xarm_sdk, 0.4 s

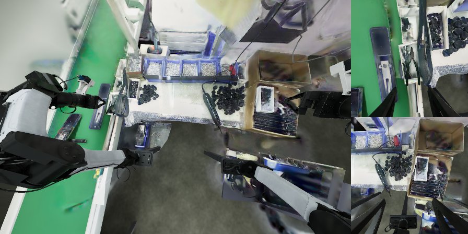R 280 -352 321, 49 1 -87, 1 -100 0, 95. L 295 515 143, 31 -7 -95, -12 -99 3, 62. Camera 122 55 642, 23 5 -97, 8 -100 -3
right.set_servo_cartesian([280.5, -351.7, 320.8, 179.9, -29.1, 0.8])
right.set_gripper_position(850)
left.set_servo_cartesian([295.2, 514.6, 143.5, 178.0, -18.6, -6.3])
left.set_gripper_position(555)

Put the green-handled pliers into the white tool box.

right.set_servo_cartesian([280.5, -351.6, 320.9, 180.0, -29.1, 0.8])
left.set_servo_cartesian([311.3, 512.5, 170.8, 178.5, -31.5, -7.5])
left.set_gripper_position(549)
